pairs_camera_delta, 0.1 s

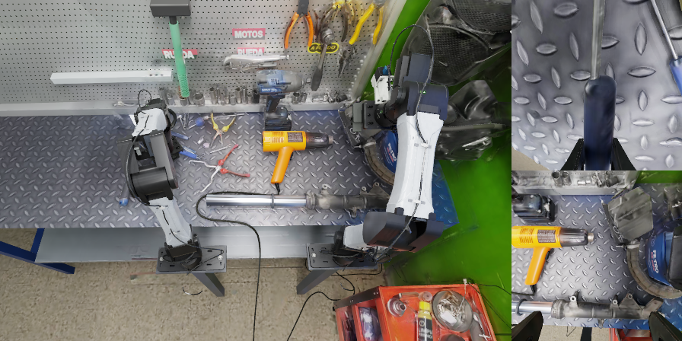R 303 -131 784, -2 -1 100, 100 -3 2, 92. L -302 -23 1014, -15 53 83, 79 -44 42, 23. Camera 949, 1 -47 -88

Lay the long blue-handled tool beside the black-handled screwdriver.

R: position x=+0 y=+0 z=+0 | L: position x=-18 y=+20 z=-9 rotation rx=-0.3 ry=+4.5 rz=+9.2 grip=-23
